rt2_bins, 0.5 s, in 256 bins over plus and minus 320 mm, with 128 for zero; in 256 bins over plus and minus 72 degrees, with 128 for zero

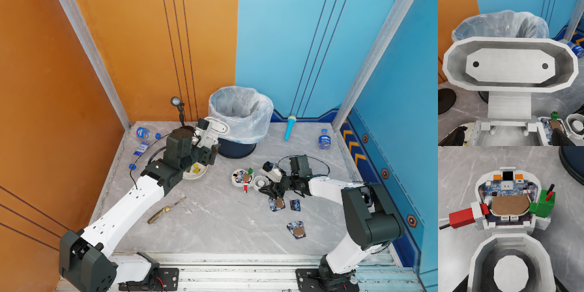R 342 -126 55, 30 70 -64, 90 -44 -6, 62. L 375 98 296, 80 -46 -39, -51 -86 -2, 77. Camera -123 51 882, 63 1 -77, 1 -100 -1

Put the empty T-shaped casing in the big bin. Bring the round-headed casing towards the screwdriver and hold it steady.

0 92 154 123 128 129 109 198 171 107 147 110 96 132 156
